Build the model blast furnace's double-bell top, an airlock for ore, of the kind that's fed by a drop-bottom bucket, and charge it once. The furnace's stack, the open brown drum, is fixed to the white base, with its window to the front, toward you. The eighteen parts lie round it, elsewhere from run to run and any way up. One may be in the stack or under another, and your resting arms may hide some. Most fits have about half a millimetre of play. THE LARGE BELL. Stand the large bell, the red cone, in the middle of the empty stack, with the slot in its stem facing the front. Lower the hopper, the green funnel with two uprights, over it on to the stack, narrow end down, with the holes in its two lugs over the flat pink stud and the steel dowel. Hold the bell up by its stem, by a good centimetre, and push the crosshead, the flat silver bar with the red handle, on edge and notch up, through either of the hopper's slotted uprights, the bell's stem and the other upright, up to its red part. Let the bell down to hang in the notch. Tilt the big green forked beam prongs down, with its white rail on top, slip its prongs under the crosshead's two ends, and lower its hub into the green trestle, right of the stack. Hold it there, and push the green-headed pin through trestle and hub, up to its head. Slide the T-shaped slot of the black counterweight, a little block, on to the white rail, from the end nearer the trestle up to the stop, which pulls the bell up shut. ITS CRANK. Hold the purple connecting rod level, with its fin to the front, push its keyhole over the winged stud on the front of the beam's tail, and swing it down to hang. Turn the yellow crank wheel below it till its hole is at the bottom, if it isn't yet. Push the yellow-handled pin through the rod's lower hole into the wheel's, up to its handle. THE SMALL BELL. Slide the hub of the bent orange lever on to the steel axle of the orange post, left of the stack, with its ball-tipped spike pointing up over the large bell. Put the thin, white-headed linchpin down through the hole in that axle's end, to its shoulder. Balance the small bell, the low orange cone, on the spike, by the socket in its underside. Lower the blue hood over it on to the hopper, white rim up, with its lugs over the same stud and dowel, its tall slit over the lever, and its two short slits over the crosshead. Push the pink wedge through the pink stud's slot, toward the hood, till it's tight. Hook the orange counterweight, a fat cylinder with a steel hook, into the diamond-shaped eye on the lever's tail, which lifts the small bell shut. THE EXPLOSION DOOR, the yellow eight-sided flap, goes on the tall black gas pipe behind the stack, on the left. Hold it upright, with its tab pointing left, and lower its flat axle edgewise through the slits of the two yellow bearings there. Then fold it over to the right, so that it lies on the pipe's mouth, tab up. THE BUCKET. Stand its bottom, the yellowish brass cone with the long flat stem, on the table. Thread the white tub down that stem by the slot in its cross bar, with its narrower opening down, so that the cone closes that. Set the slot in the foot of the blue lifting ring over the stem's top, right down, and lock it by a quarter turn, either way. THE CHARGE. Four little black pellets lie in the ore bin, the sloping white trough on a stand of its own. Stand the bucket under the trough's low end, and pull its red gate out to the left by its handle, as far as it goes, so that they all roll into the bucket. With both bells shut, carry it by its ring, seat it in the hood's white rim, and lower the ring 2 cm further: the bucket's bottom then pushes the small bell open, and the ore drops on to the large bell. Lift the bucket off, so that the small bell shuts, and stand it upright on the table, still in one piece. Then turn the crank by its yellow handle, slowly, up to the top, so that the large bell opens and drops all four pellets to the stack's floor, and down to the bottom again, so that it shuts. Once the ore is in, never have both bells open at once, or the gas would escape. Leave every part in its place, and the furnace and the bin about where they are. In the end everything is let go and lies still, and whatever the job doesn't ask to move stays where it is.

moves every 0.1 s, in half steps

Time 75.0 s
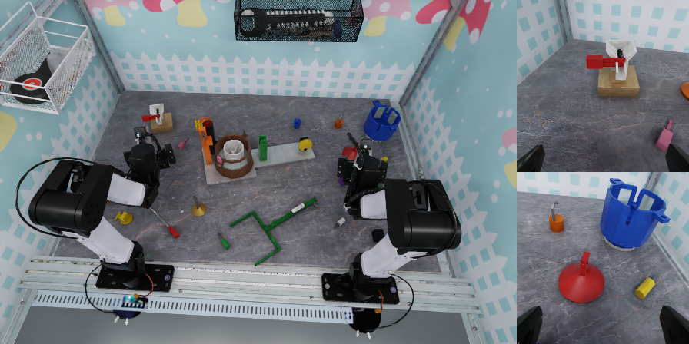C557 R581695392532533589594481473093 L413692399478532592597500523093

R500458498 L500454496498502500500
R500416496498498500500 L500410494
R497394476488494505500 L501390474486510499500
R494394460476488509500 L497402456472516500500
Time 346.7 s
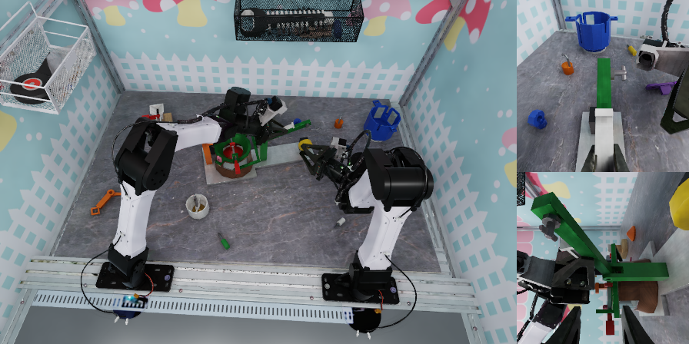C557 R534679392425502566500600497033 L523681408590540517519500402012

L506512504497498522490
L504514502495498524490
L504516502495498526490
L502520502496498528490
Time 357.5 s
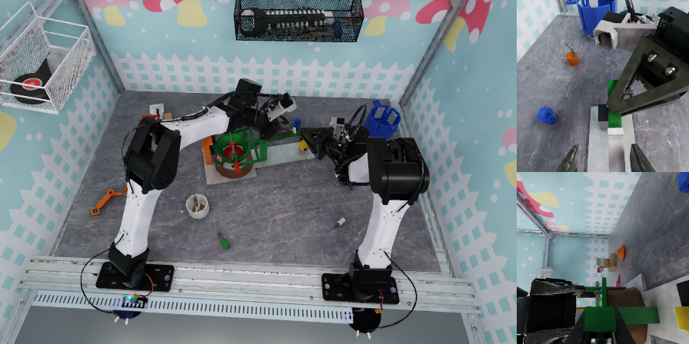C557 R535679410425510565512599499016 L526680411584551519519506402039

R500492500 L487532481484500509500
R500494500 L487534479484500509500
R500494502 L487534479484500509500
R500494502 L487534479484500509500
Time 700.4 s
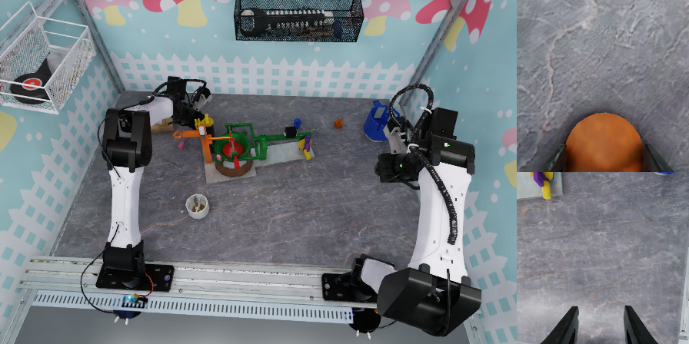C557 R576659355497586550600499507036 L449713446539580545577498436058

L497416490500494498490
L495380484502488496490
L488346473506480492490
L489356481510482493490
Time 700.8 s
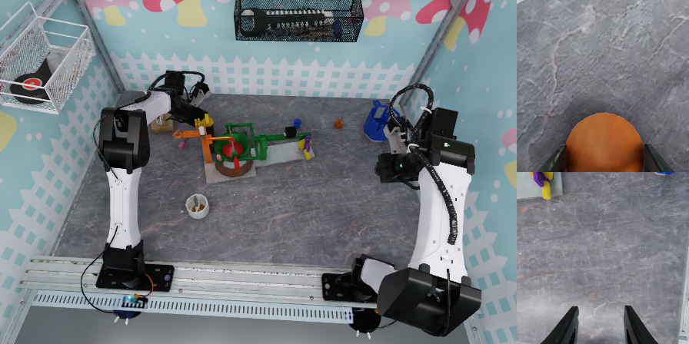C557 R576659355497586550600499507036 L448703443539581544579495439058

L485346475510478491490
L480358457503474490490
L472362437497468488490
L468354426499466488490
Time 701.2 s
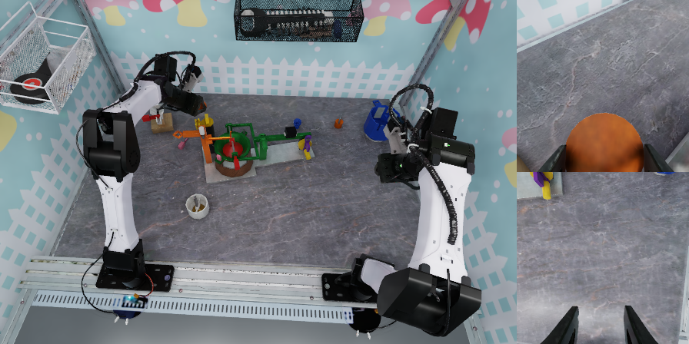C557 R576659355497586550600499507036 L447684438538577551585493447058

L465346422503464486490
L463352414503462484490
L461364408501462484490
L460376400499462482490
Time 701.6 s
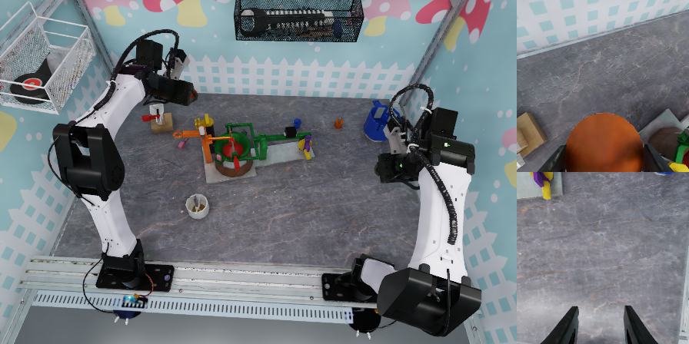C557 R576659355497586550600499507036 L444662427536573558591488460058

L460384396499462482490
L474406399495458484490
L487426407489454487490
L512470431482450493490
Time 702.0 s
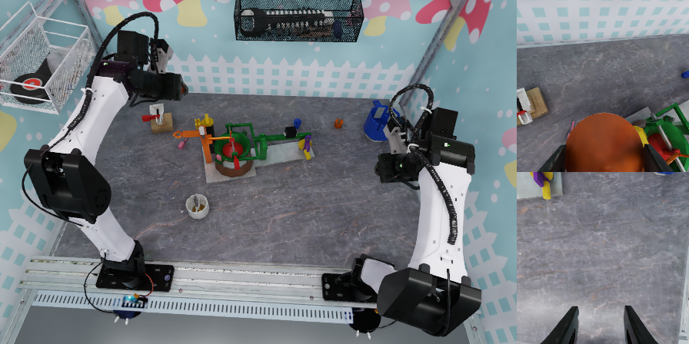C557 R576659355497586550600499507036 L443648413530571563595481476058

L539504450474450497490
L548522469474450503490
L547526483476448507490
L526524493483450511490
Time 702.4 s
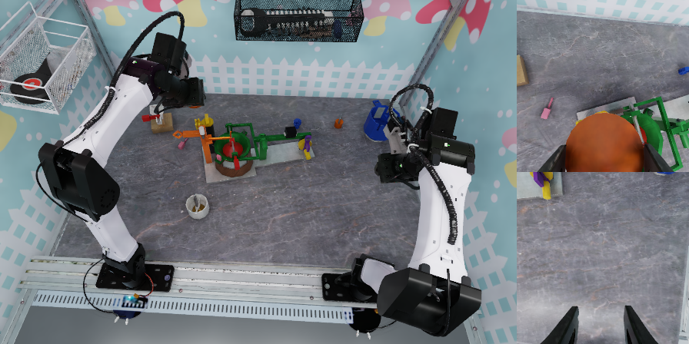C557 R576659355497586550600499507036 L457652408520580556598480493058

L525522487487450515490
L527518482493450516490
L531512480497452518490
L537512476503454520490
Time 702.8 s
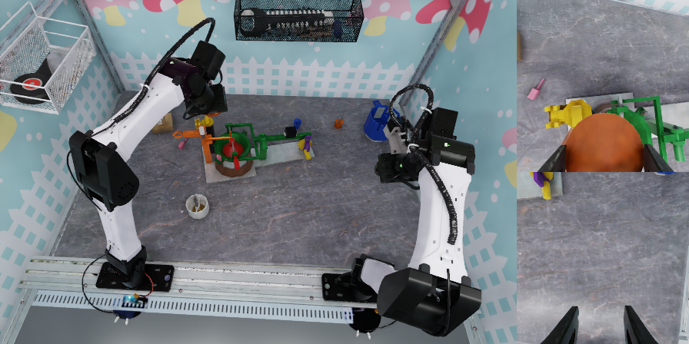C557 R576659355497586550600499507036 L468658405506585553599487510058

L531510474507454522490
L523506475509456522490
L507498482511462519490
L493498488511466517490
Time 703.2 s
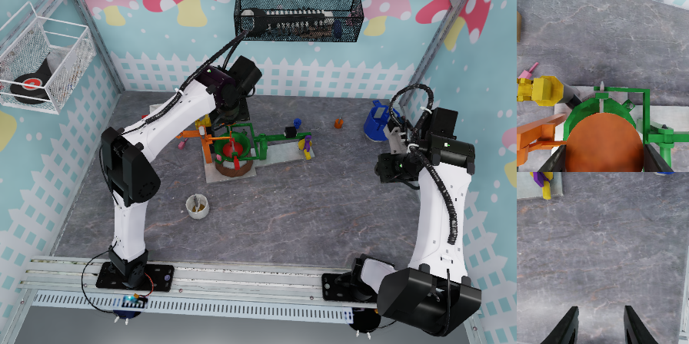C557 R576659355497586550600499507036 L479662401493584553597494522058

L485498489511470517490
L485498491511474515490
L487498491511480513490
L484492495511484511490
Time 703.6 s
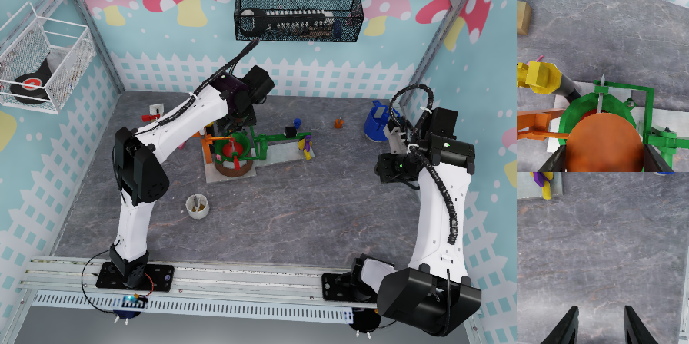C557 R576659355497586550600499507036 L481665399486583554596497529058

L478492499511486511490
L474496501509488512490
L474502501507488512490
L476510499505490512490
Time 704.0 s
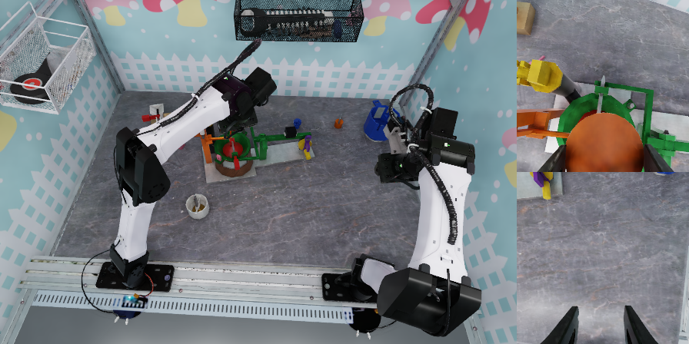C557 R576659355497586550600499507036 L481665399484582555595497532058

L478512499505492510490
L480512499505492510490
L480502499507492510490
L480494501506492508490
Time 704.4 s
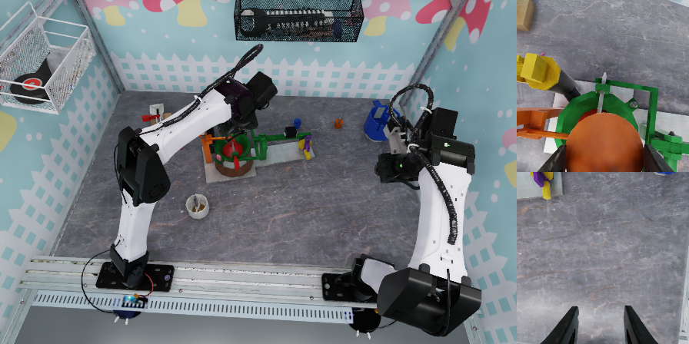C557 R576659355497586550600499507036 L482668399483582555595498532058

L478492501507492510490
L476492501507494510490
L476492499507494510490
L476494499505494510490
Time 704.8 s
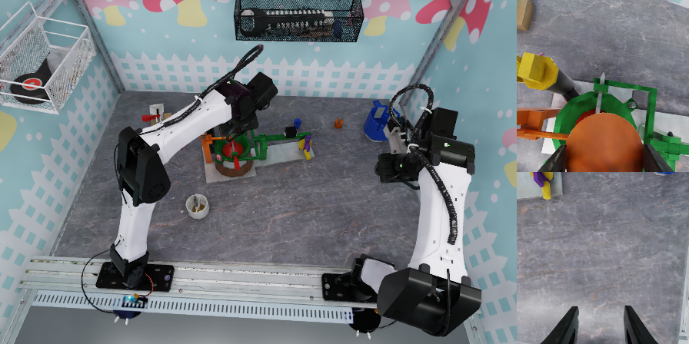C557 R576659355497586550600499507036 L482668399483582555595497533058

L474490499505494510490
L476488499507494510490
L476488499507494510490
L474488499507494510490
L474490499505494510490
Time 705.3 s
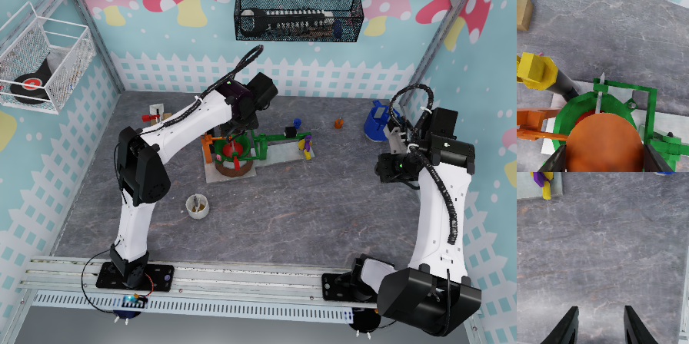C557 R576659355497586550600499507036 L482668399483582555595497533058

L474490499505494510490
L474488499505494510490
L474488499505494510490
L476492495507494510490
L475498491506496508490
L473498491506494508490
L475490491508496506490
L478476493512496501490
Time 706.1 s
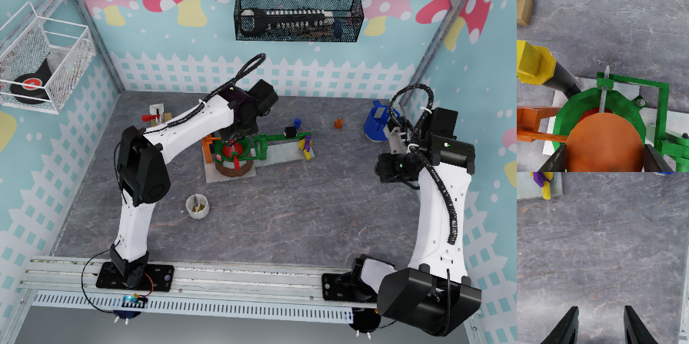C557 R576659355497586550600499507036 L481673398481582554595501532058

L479472491512496499490
L482468493510496501490
L484466495510496501490
L484464495510496501490
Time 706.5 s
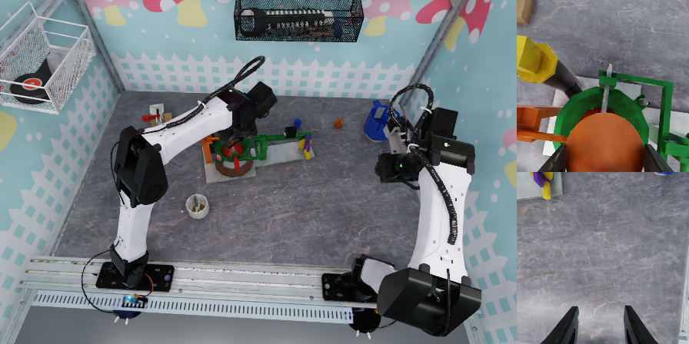C557 R576659355497586550600499507036 L481674397481582554595500532058

L484464495510496501490
L484464497510496501490
L484464495510496501490
L484464495510496501490
L484464495510496501490
L484466497510496501490
L484464495510496501490
L482468497508496502490
L480472497508496502490
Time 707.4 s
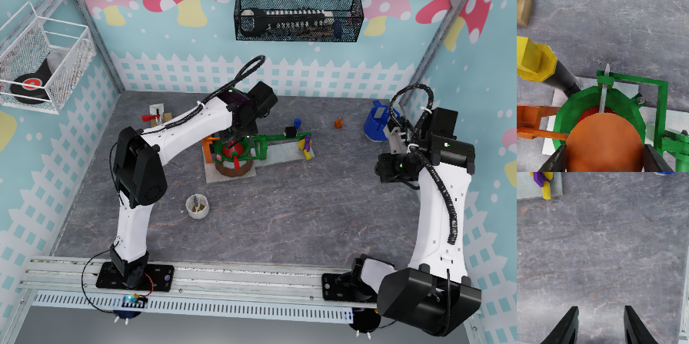C557 R576659355497586550600499507036 L481673397482582555595500532058

L480474499508496502490
L480474499506496502490
L480474499506496504490
L480476499506496504490
L480476499506496504490
L480476499506496504490
L480476499506496504490
L480476499506496504490
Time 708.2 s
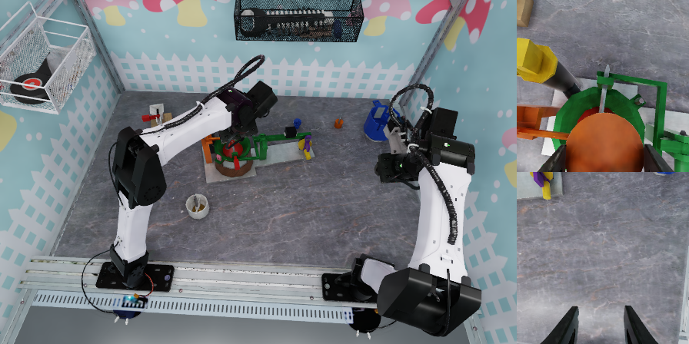C557 R576659355497586550600499507036 L481672397482581556595499532058

L480478497506496504490
L482484497504496502490
L486494497
L490504499
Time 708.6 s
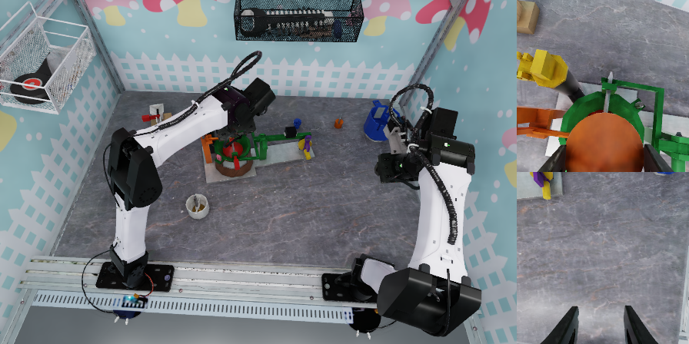C557 R576659355497586550600499507036 L480669397482579558594497533058

L492508498
L492506498
L492506498
L492506498
L492506498
L492506498
L492506498
L492506498
L492506500
L492516500
L492524500
L494524500
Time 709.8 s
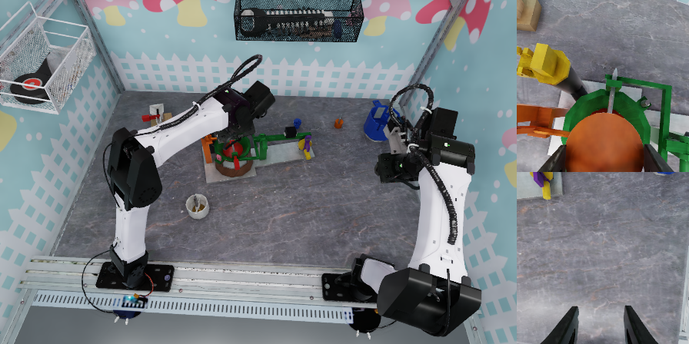C557 R576659355497586550600499507036 L479671396480580557594500533058

L498518504
L500512508
L498514508
L498510506
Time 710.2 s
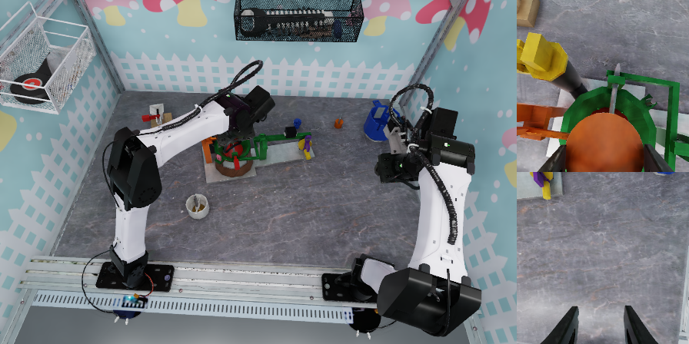C557 R576659355497586550600499507036 L479674396480580556594500533058

L500506506
L500504506
L500506504
L498508504
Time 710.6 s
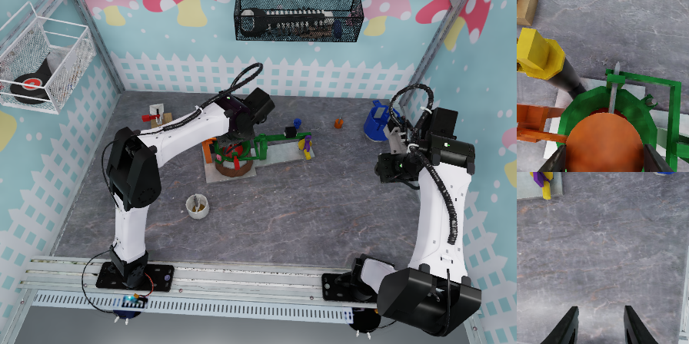C557 R576659355497586550600499507036 L479676396481580557594499533058

L498506504
L498502504
hold
hold
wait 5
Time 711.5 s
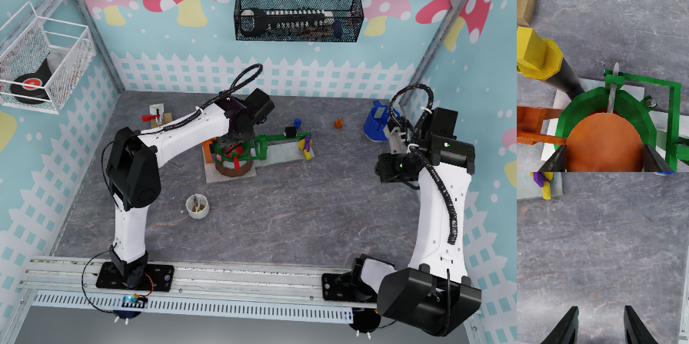C557 R576659355497586550600499507036 L479676397481580557594499533058

hold
hold
hold
hold
L498502498498498500528
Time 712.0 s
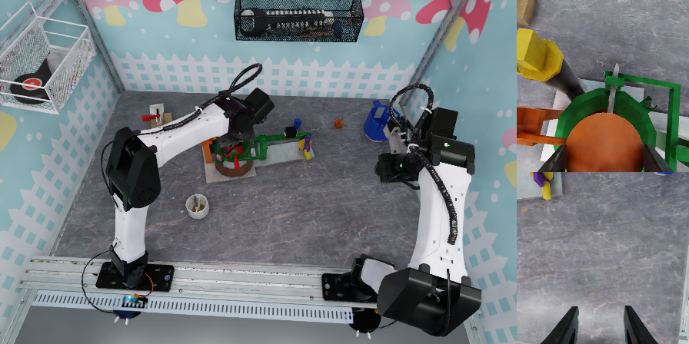C557 R576659355497586550600499507036 L479676397481579558594498533059

L498502498498498500528
L498502498498498500525
hold
hold
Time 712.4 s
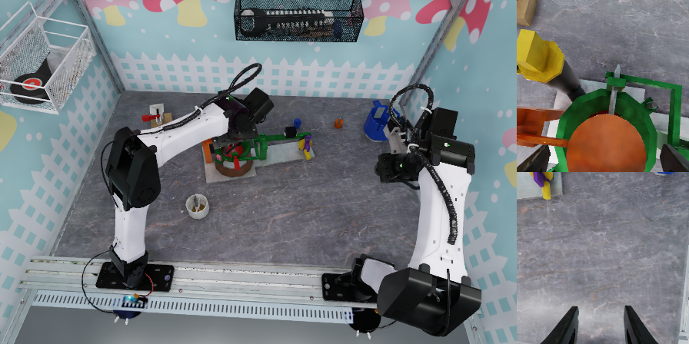C557 R576659355497586550600499507036 L479676397481580557594498534085

hold
hold
hold
hold
hold
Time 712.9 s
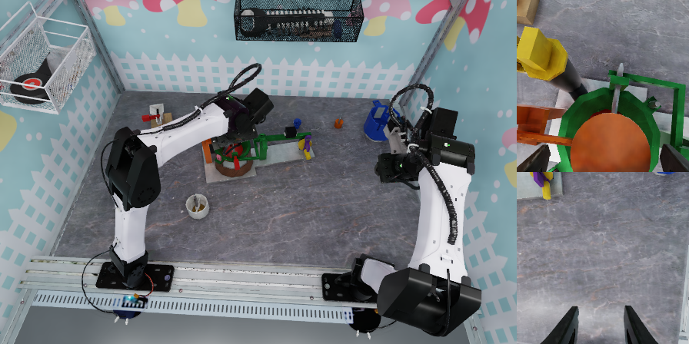C557 R576659355497586550600499507036 L478676397480580557594499534085

L504500502
L506498502
L506498502
L506500502
L504502502
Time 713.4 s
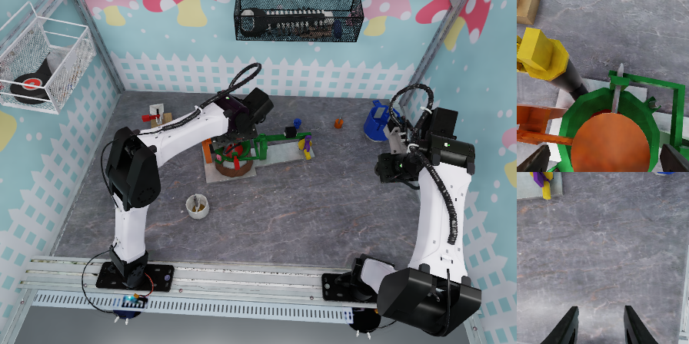C557 R576659355497586550600499507036 L478676397480580557594499534085

L504502502
L504502502
L504502502
L504502502
L504502502
R508506528 L508486492
R515510557500502500500 L513470481
R520512575 L513460475
R523508589504506498500 L512452465
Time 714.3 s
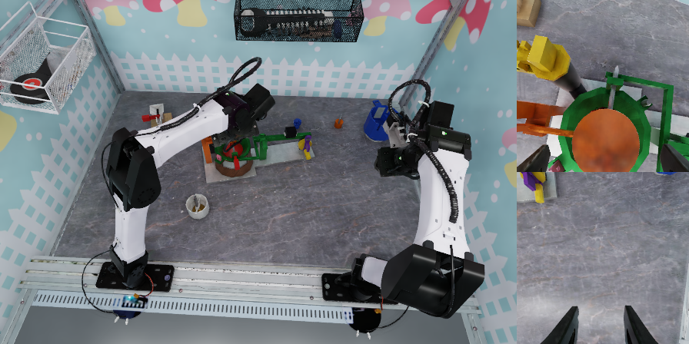C557 R579662362496588547600501507036 L480671395481580557594497535085

R523502591508506498500 L512450457
R521498589508506498500 L508450457
R521502591508506498500 L485454453498504504500
R519504593506508498500 L461464448496508506500
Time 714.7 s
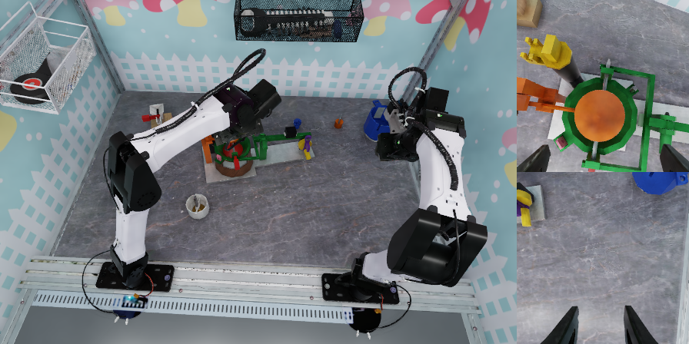C557 R582664375498588548600500504036 L482663390483580558594496533085

R517504589506506498500 L449466447494510506500
R519504587506508498495 L433476450494516506500
R519504585506508498495 L425494458492520506500
R519504587504506500500 L420512461490524507500
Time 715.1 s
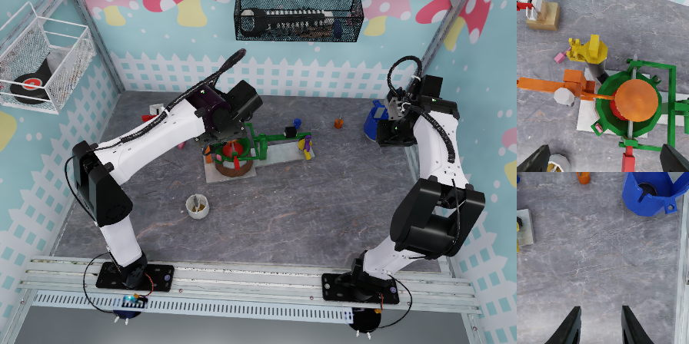C557 R586666388500587549600500501032 L470658382484580558596499528085

R512502563504504500500 L449512479492518502500
R510506562504504500500 L457510482492522498500
R510508564502506500500 L455514481492524498500
R515508581502506500500 L436520472490528501500
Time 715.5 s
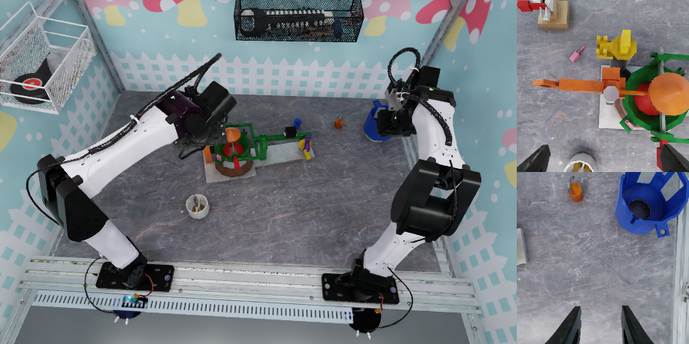C557 R589667398501587550600500499032 L458658378487582556598500522085

R510508564 L455510479494522498500
R507512560500504500500 L461506480494526498500
R508510564500506500500 L459512480492528498500
R513510579502506498500 L440520471490530501500
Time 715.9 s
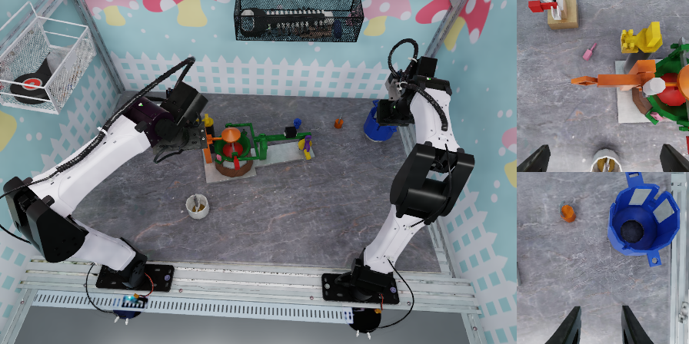C557 R592668409502586551600499497032 L447658375491583555599501515085

R505516554 L459514478492524498500
R505524550496504500500 L463510478494528498500
R505522556496504500500 L459514478492530498500
R508522570498506500500 L446522475490530499500
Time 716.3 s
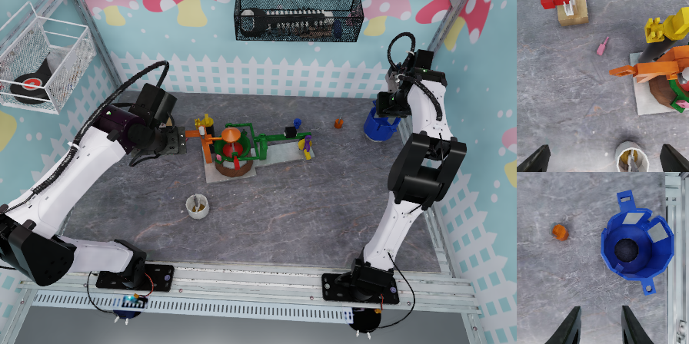C557 R595670419504585552600499495032 L436658371495584554600501508085

R503536560496504502500 L442514471492532498500
R499546548494504502500 L446514471492536498500
R496540532494504502500 L465516476492534498500
R493536526 L469520476490534499500
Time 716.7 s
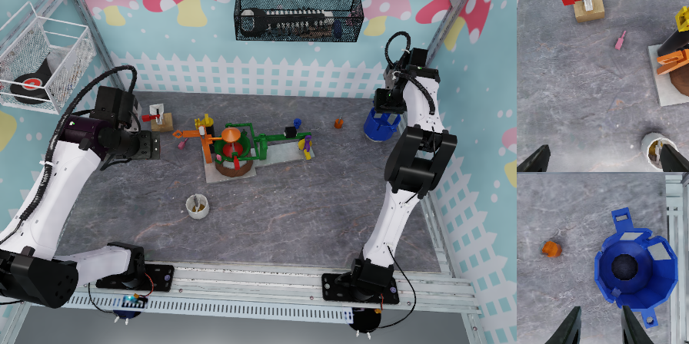C557 R596675427504586551600499494032 L423657367499585553600501501085

R491532521 L475520477490534497500
R491526519 L479520481492532496500
R491522517 L485516483494530496500
R493516516 L495516484494530496500
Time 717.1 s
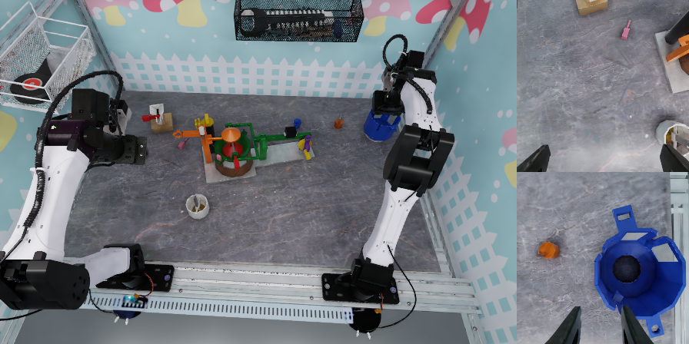C557 R596678428504586550600500493032 L416658365502586551600502493085

R493514514 L495516486496526494500
R493516514 L499514490496522494500
R491514513 L502512492498520494500
R491512513 L504512494498518494500
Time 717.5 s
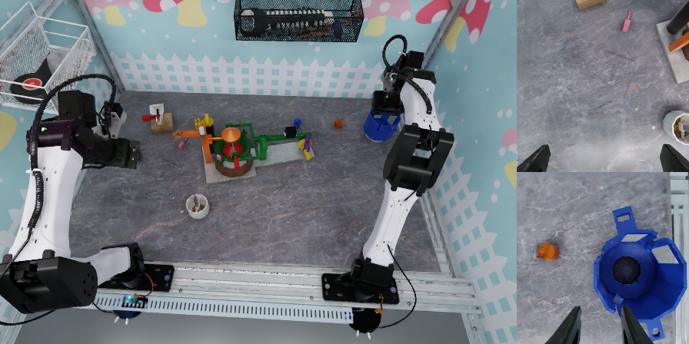C557 R597678428504586550600500493032 L412658363504587549599502488085

R491510511 L502510496498516494500
R491510511 L504510498498516494500
R491512511 L504508498500514494500
R493512510 L506508500500514492500
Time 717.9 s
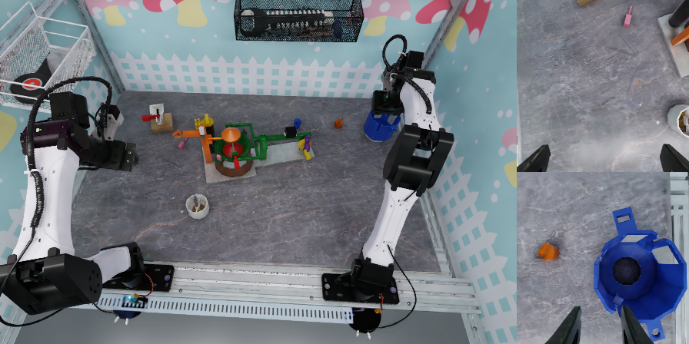C557 R596678428504586550600500493032 L410659362505588548599502485085

R493512510 L508508502500512492500
R491512511 L512506503500512492500
R491512511 L514506507500510494500
R493512510 L514506507502508494500
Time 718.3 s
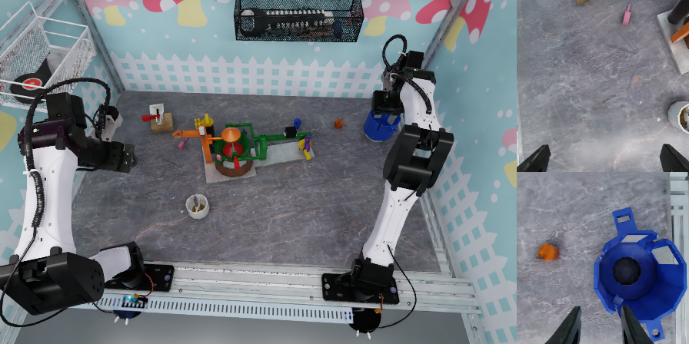C557 R596678429504586550600500493032 L410659361506588547599501484085

R492512508 L515506509502508494500
R490510509 L513504509502508494500
R491510511 L512506507502508494500
R490512509 L512506507502508494500
R490510509 L515506509502508492500
R490512509 L515504509502506492500
R490512509 L515506509502506492500
R490512509 L512506507502506492500
R490512509 L512506507502506494500
R490512509 L512506507502506494500
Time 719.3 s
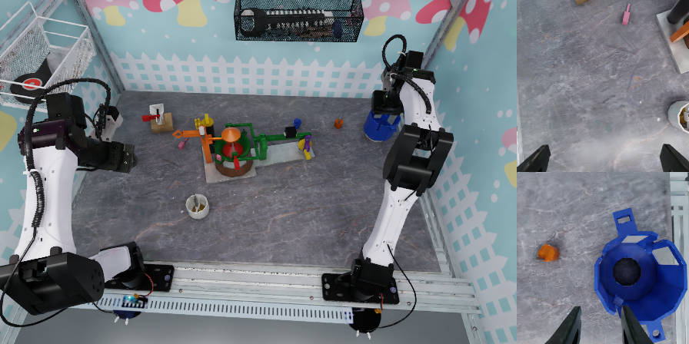C557 R596679429504586550600499493032 L410659361507588547599502483085

R492510508 L512506507502506494500
R494508506 L512506507502506494500
R496508506 L512506507502506494500
R496508506 L512506507502506494500
R496508506 L512506507502506494500
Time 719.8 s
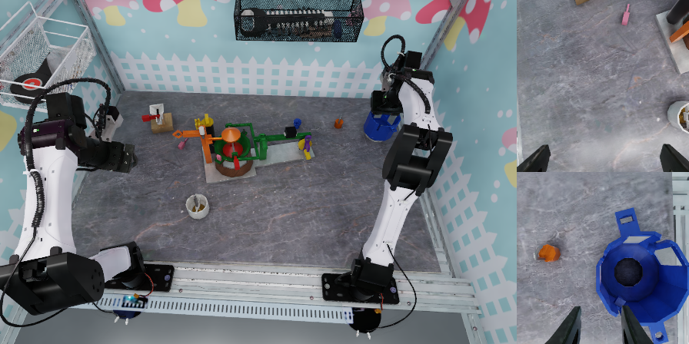C557 R596679429504586550600499493032 L410659361507588547599501483085

R496506506 L512506507502506494500
R496506506 L508504508502504494500
R496506506 L506502506
R496508506 L504502506
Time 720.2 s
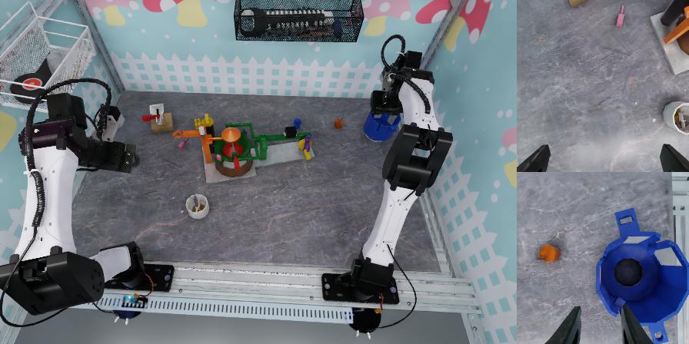C557 R596679429504586550600499493032 L411659362510587547598499481085

R496508506 L502502506
R496506504 L502502506
R496504504 L502502504
R496502504 L500502504
R496502504 L500504504
R495522514 L500504504
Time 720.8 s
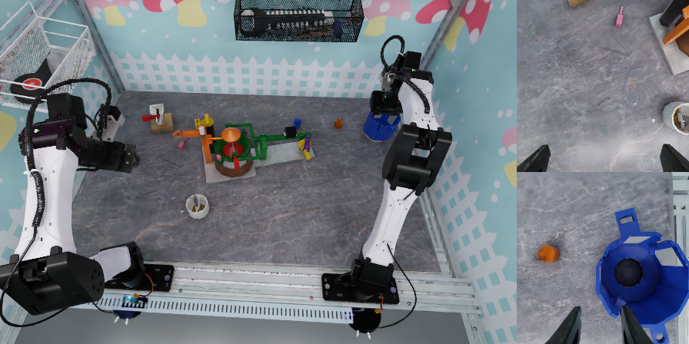C557 R596680429504586550600499493032 L411659362510587548598499481085

R495540522502498500500 L500504504
R495548526 L500502504
R497550522 L500504504
R497546516 L500504504
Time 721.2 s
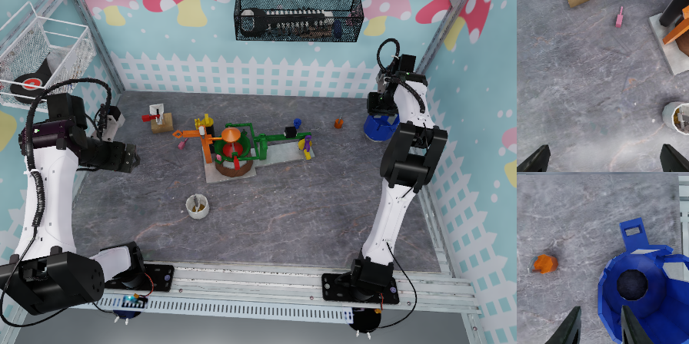C557 R595684434504585552600499494032 L411659362510587548598499481085

R499542512 L500502504
R498536508 L500502504
R498534504 L500502504
R498530504 L500504504
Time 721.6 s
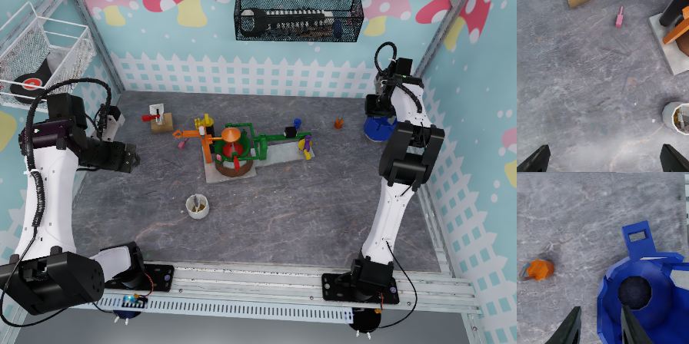C557 R596688436504585552600499494032 L411659362510587548598499481085

R498528506 L500504504
R496532506 L500504504
R498530504 L500504504
R498520502 L500504504
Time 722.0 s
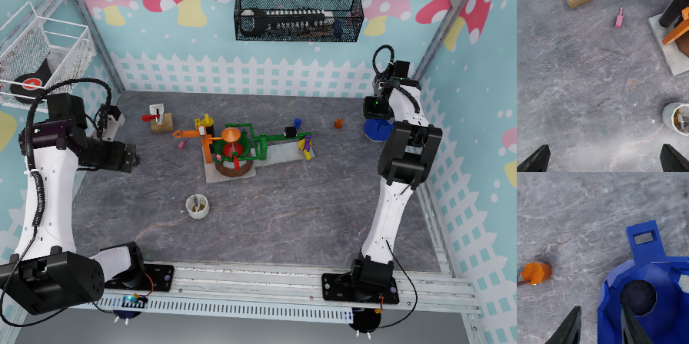C557 R595691437504586551600499494032 L412659362511587548598499481085

R498510500
R498508500
R498508498
R498508498
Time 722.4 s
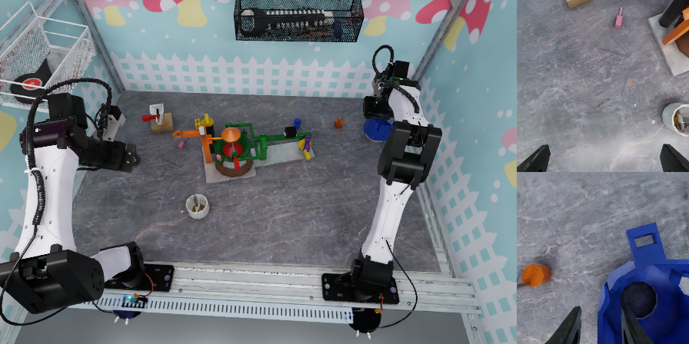C557 R595691437504586552600499494032 L412659362511587548598498481085

R500510496
R500510496
R500510496
R500510496
R500510496
R500510496
R500510496
R500510496
R498510496
R498510496
R498510496
R500510496
R500510496
R500508496
R500506496
R498506496
R498510496
R498512494
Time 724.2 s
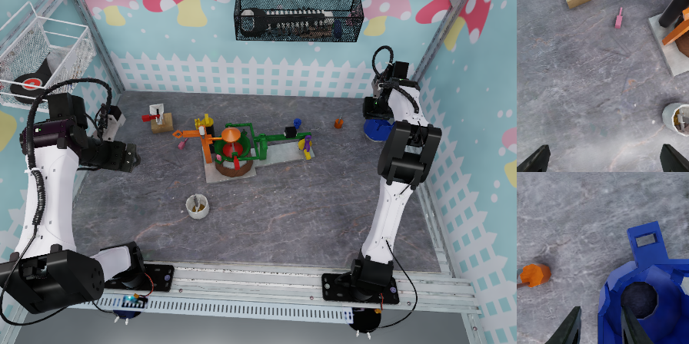C557 R595692437504586551600499494032 L412659362511587548598498481085

R498510494
R498504496
R500494500
R500488502
